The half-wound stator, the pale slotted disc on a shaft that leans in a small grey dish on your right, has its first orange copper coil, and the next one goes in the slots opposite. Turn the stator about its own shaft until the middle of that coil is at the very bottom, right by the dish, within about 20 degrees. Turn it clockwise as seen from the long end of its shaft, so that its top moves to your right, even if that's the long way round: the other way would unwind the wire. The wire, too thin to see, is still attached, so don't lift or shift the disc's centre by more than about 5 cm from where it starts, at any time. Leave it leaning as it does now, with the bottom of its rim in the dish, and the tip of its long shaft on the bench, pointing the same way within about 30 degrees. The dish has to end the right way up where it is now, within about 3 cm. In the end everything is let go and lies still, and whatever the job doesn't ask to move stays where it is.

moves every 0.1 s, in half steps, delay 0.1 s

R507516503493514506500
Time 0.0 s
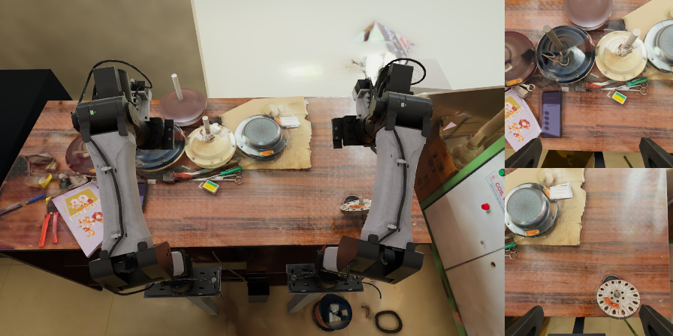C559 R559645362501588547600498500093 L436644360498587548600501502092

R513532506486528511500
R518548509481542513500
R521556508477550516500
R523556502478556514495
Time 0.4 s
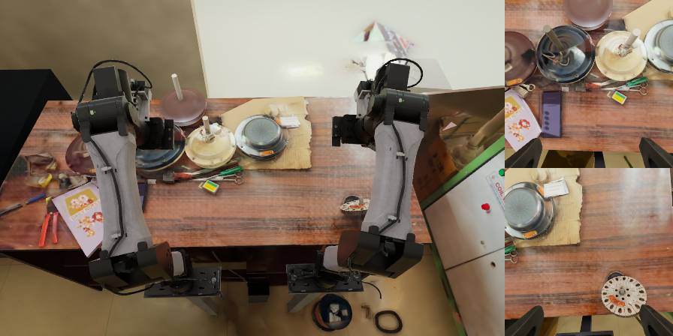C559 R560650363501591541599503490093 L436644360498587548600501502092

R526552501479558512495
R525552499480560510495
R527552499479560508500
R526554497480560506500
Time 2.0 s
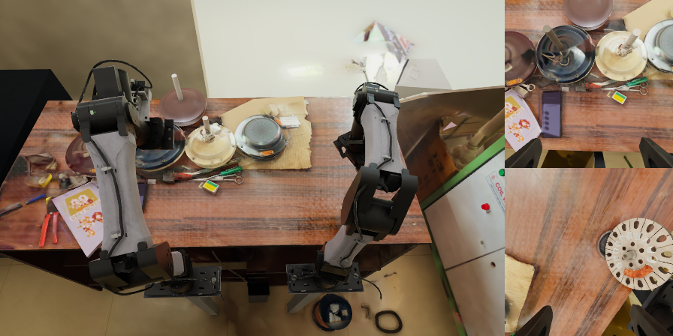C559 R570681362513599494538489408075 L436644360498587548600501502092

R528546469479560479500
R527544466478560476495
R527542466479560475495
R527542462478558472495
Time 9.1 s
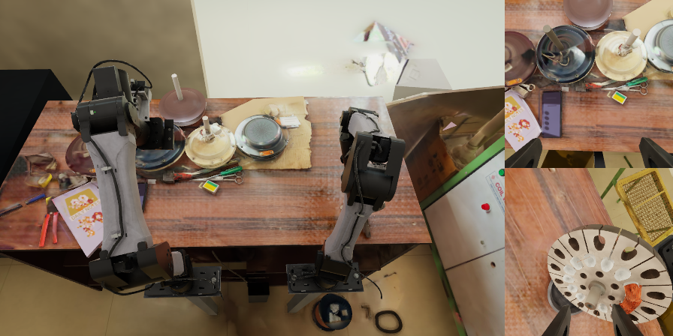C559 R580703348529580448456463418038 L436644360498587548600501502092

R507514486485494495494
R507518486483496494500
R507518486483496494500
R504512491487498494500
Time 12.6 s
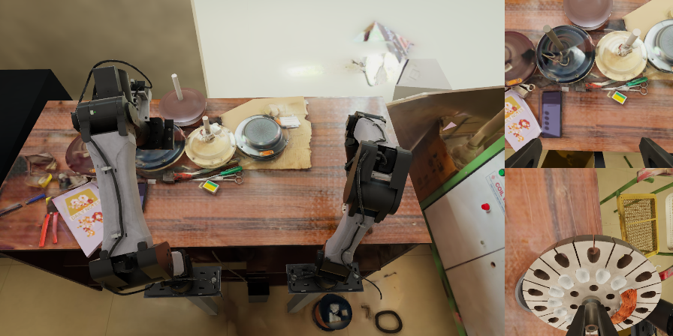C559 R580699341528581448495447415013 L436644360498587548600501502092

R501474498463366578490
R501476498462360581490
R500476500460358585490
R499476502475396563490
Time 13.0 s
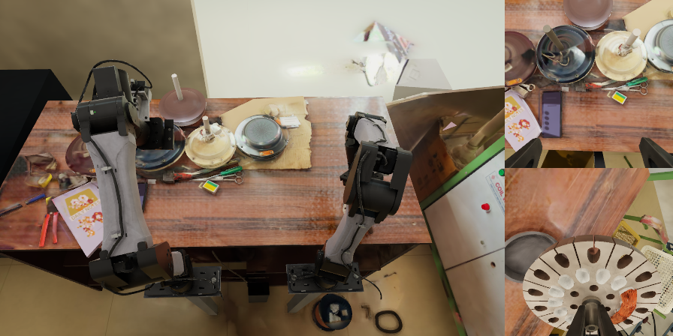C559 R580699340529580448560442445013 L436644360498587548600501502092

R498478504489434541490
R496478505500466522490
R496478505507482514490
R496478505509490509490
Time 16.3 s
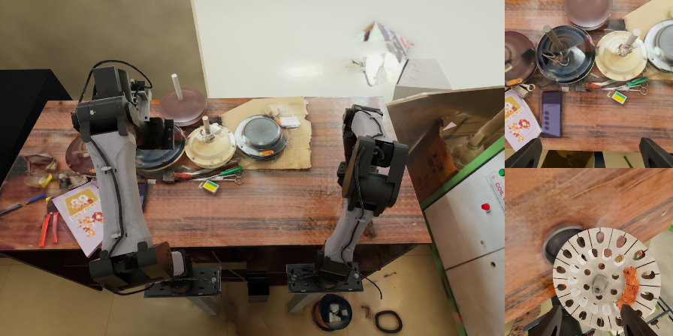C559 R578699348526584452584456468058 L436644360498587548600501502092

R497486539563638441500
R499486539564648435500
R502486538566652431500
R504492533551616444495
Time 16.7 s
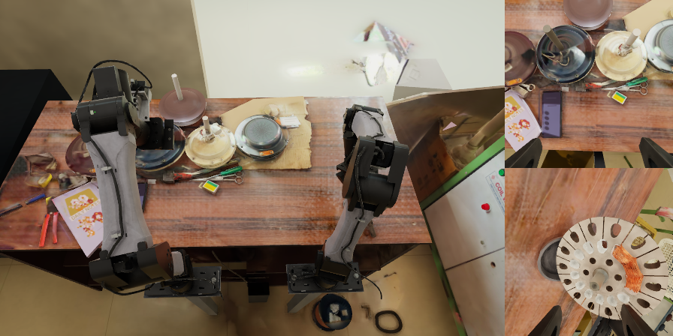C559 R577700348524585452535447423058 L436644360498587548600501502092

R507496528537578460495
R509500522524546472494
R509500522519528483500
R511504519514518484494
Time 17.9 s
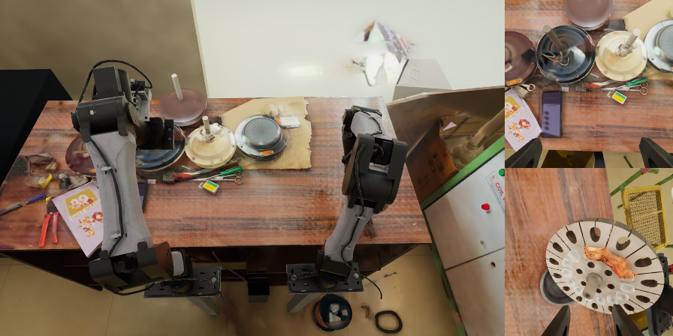C559 R579701348527582449481453414042 L436644360498587548600501502092

R504504511507500499500
R504504511507500499500
R504504511507500499500
R501504512507500499500
R501504512507500499500
R503504512507500499500
R503504512507500499500
R503504512507500499500
R506506510506508492500
R510510507507514486500
R512512503505520480500
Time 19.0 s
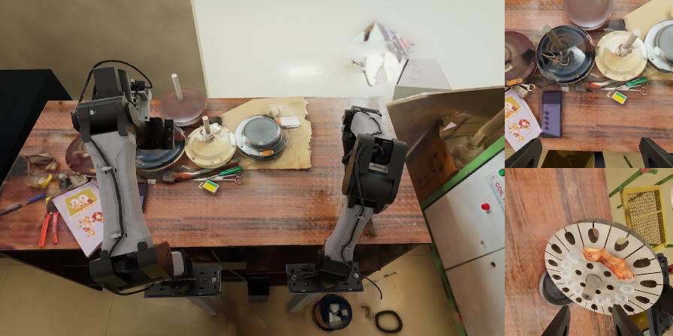C559 R579701348527581448479453414042 L436644360498587548600501502092

R514514502504524478500
R513514500500518480495
R513514495497512483495
R512512493495506487494
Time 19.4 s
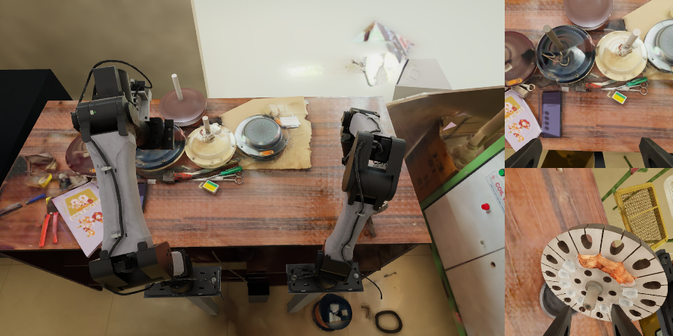C559 R581703347530578445467454417038 L436644360498587548600501502092

R511512490494504488494
R511512492492502489494
R509510495495500491500
R507508499498500495500
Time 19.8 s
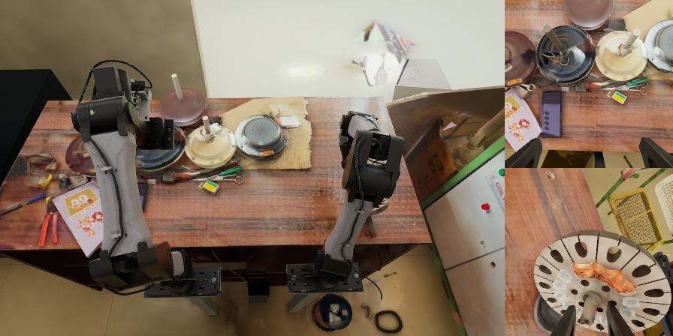C559 R582704345533574441464452420031 L436644360498587548600501502092

R504502500
R503502504
R503502504
R503502504
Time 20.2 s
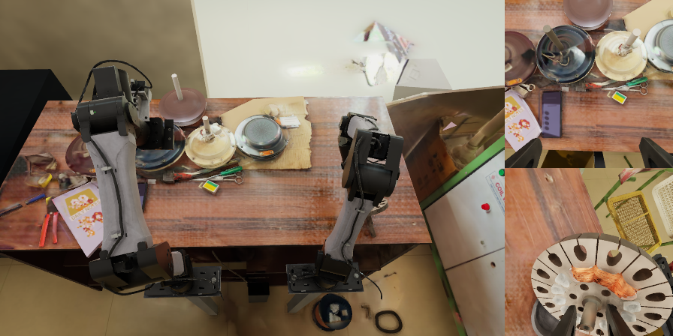C559 R583705344534572440463451421030 L436644360498587548600501502092

R503502504
R502502505
R502502505
R503502504
R502502505
R502502505
R502502505
R502502505
R502502505
R502502505
R503502504
R501502503
R500502504
R500502504
R500502504
R500502504
R500502504503500499471
R501502503503500499471
R501500503500500500485
R501502503500500500485
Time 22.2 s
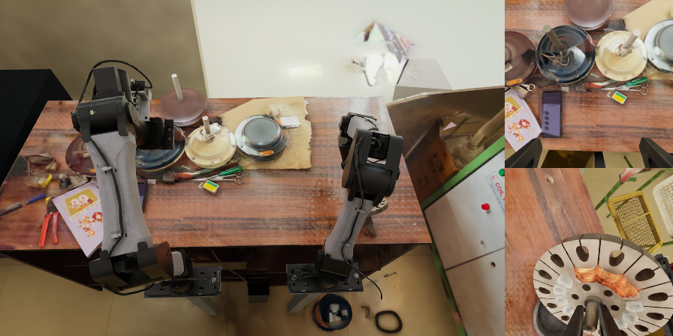C559 R583705344534572440463452421017 L436644360498587548600501502092

R501500503500500500485
R501480503510500502490
R502458505517500506490
R500444500518494513490
R497428496519488520490
R493432492516478523490
R490440489511472523490
R489450481505470522487
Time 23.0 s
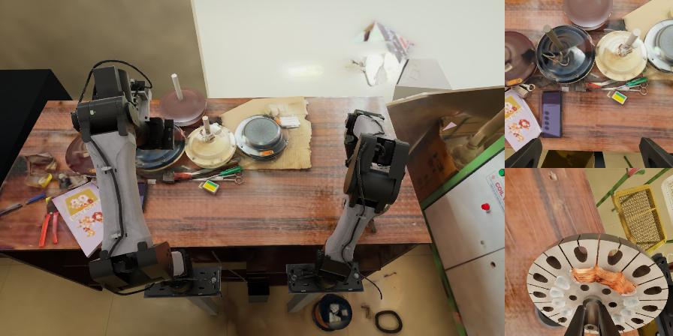C559 R583701344530579446469454417014 L436644360498587548600501502092

R492460481502476519488
R492466481500474520489
R489468477499470522489
R487470476496468522490
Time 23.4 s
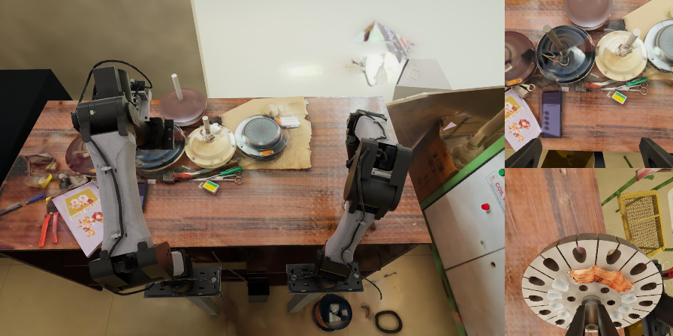C559 R582699343529581449482452414013 L436644360498587548600501502092

R488472479484440539490
R491472482472412555490
R490474484463388569490
R489474486460376576490
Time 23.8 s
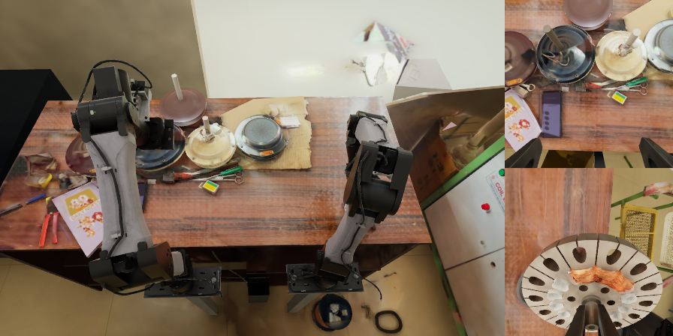C559 R581699342530581450513445418013 L436644360498587548600501502092

R488474488458370580490
R489476490457368581490
R487478490456366583490
R486480491458366584490
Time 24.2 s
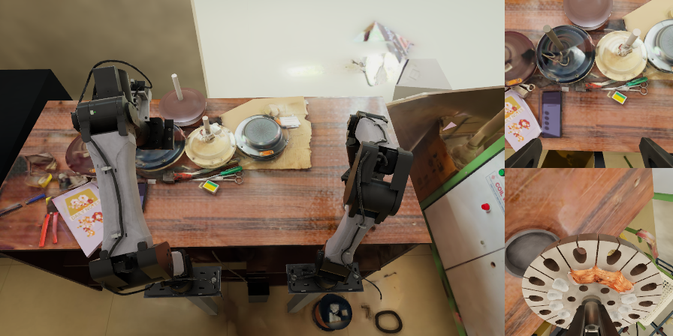C559 R582698341531581450572445457013 L436644360498587548600501502092

R486480493457366586490
R485482495457366586490
R483484494456366588490
R483484494456366588490
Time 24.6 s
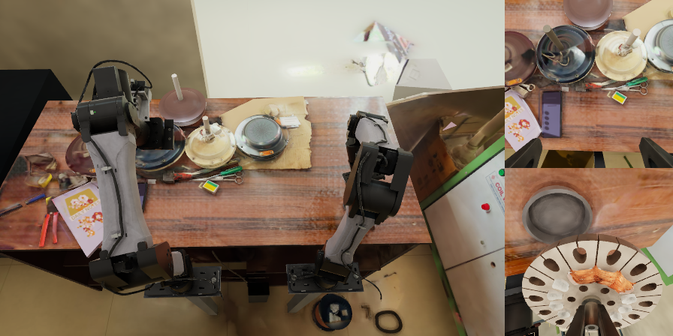C559 R582698341533580450594475521013 L436644360498587548600501502092

R481484493470402568490
R481484493484438548490
R481484493494468531490
R481484493499484522490
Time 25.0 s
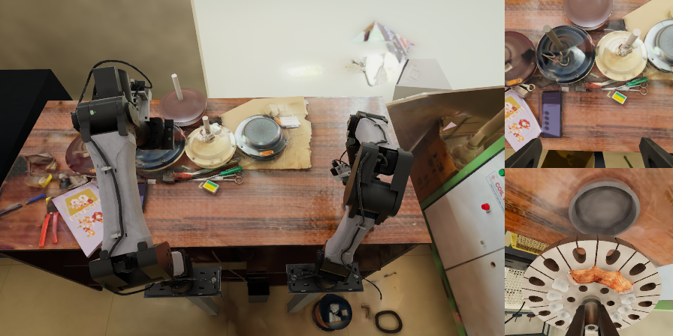C559 R582698341533581451579506561013 L436644360498587548600501502092

R481484493503490517490
R482482491504494515490
R482482491505496513490
R482484491505496513490
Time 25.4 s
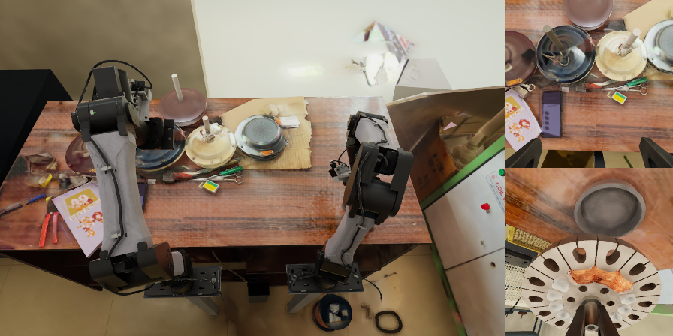C559 R582698341533581451576509565013 L436644360498587548600501502092

R482484491505498513490
R482484491505498513490
R482482491506498512490
R482482491506498512490
R482484491506498512490
R485494513503490517507
R491506533500482522500
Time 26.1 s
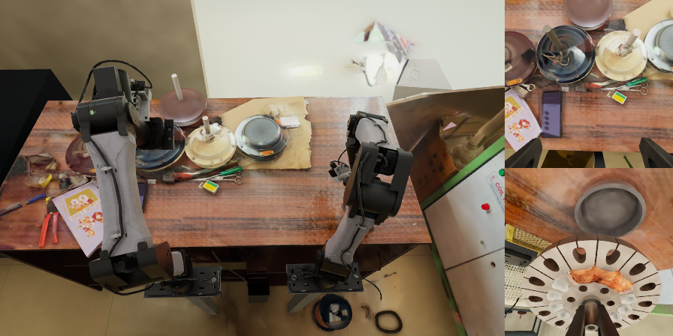C559 R582698341533581451575509565013 L436644360498587548600501502092

R493518548497476525500
R498528556494474526500
R501530549497482516500
R505524540498490508500
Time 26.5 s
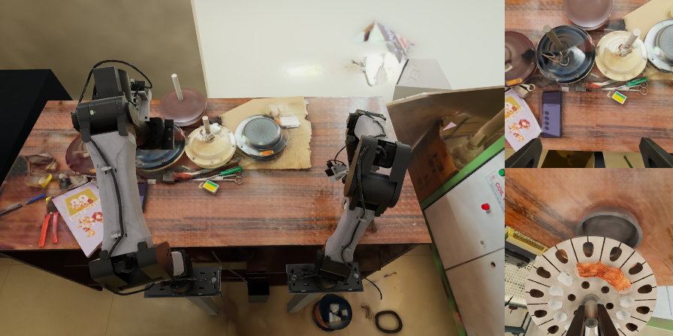C559 R581702345528581449569520569013 L436644360498587548600501502092

R506510529501494503500
R506516529502498501500
R505516527
R505518527507498499500
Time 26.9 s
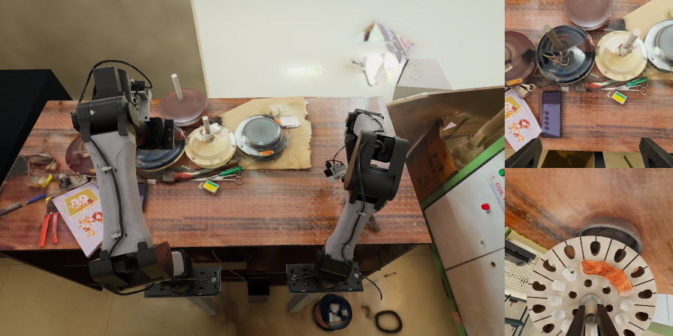C559 R581704346527579445568525569013 L436644360498587548600501502092

R503516521506498501519
R502514519506498501519
R495502520514500504526
R488484521521500508515
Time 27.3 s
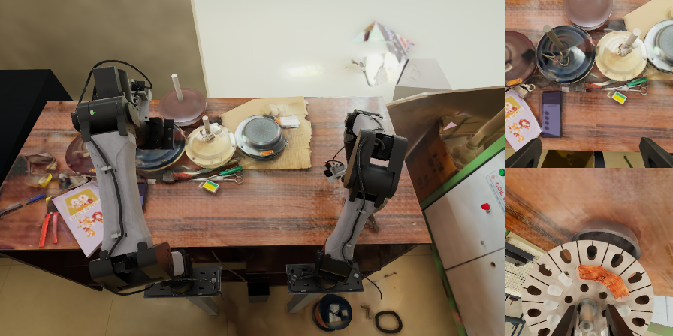C559 R582705346527579445568525569034 L436644360498587548600501502092

R484474525527500513519
R479464530533498518512
R482468529530498516506
R485476526524498514500
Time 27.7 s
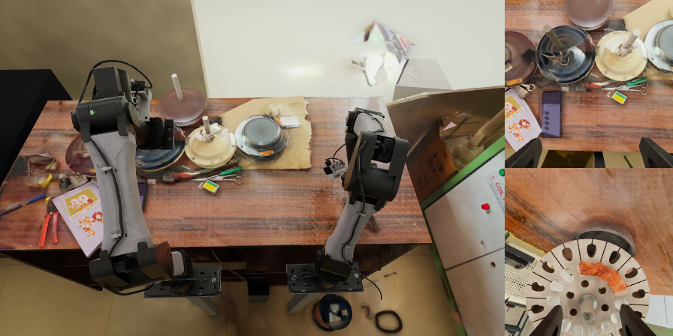C559 R581703348525582449568523570056 L436644360498587548600501502092

R489486524517498510500
R492488523515498510500
R492488523516498508500
R492488523516498508500
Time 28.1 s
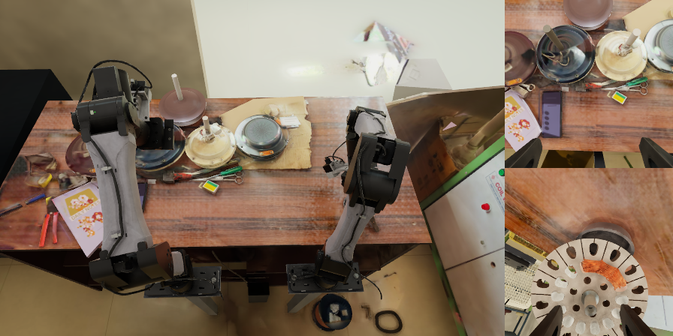C559 R580702348524584451567522571056 L436644360498587548600501502092

R492488523516498508500
R492488523516498508500
R492488523516498508500
R494488522515498505500
R499488517514498504500
R499494511507500503500
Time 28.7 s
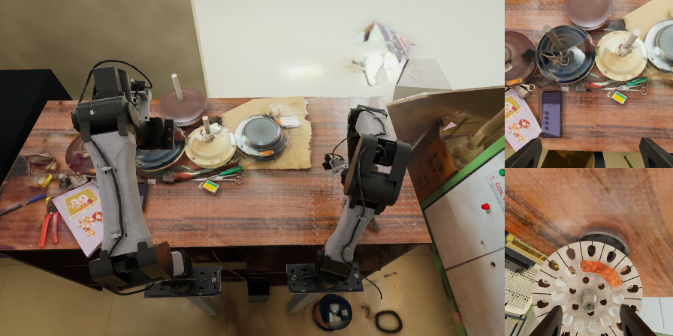C559 R579701350522586455566521572056 L436644360498587548600501502092

R499498506
R500500504
hold
hold
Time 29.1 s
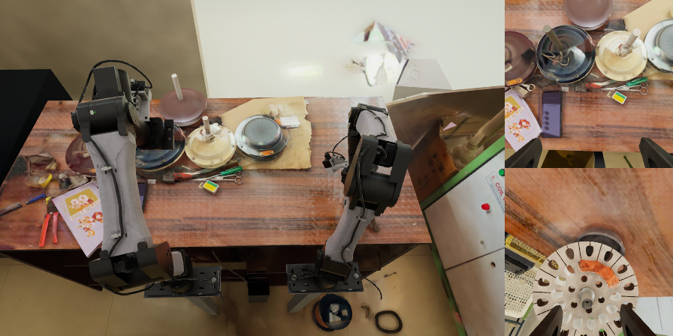C559 R579701350522587457566520573056 L436644360498587548600501502092

hold
R498478510514500507507
R496456518527502513507
R493434525540500519511
R487424527543498521508
R486450516530498516500
